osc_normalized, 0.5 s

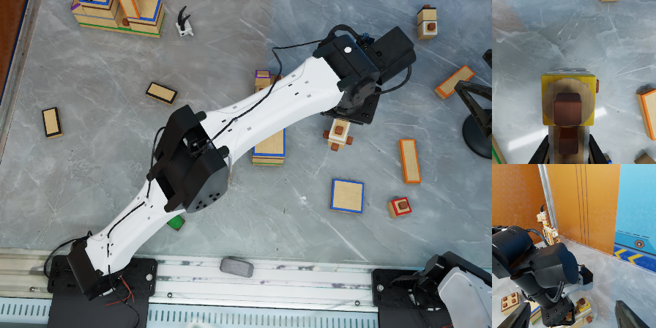R 269 -264 329, 66 74 -10, 74 -67 -11, 71. L 325 -144 100, 25 -23 -94, -31 -94 14, 31. Camera -30 42 792, 32 0 -95, 4 -100 1

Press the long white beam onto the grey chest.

[0.000, 0.000, 0.000, 0.000, 0.000, 0.000, -0.51, -0.017, 0.021, -0.098, 0.054, 0.005, 0.006, 1.00]
